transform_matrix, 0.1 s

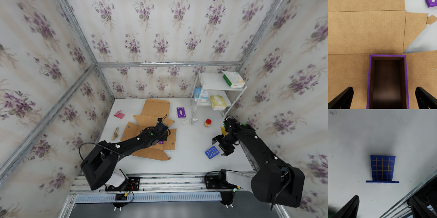R 177 -313 89, -6 12 -99, -90 -43 0, 76. L 307 84 78, 60 -11 -79, -19 -98 -1, 90. Camera -56 59 788, 64 -1 -77, -2 -100 1
right matrix: 0.424 -0.904 -0.058 0.177 -0.896 -0.428 0.115 -0.313 -0.129 0.003 -0.992 0.089; gripper: 0.076
left matrix: 0.773 -0.190 0.605 0.307 -0.158 -0.982 -0.107 0.084 0.614 -0.012 -0.789 0.078; gripper: 0.090

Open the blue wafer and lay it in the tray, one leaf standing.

right matrix: 0.420 -0.906 -0.052 0.180 -0.898 -0.423 0.118 -0.313 -0.129 -0.003 -0.992 0.063
left matrix: 0.760 -0.199 0.619 0.309 -0.153 -0.980 -0.127 0.080 0.631 0.002 -0.775 0.087
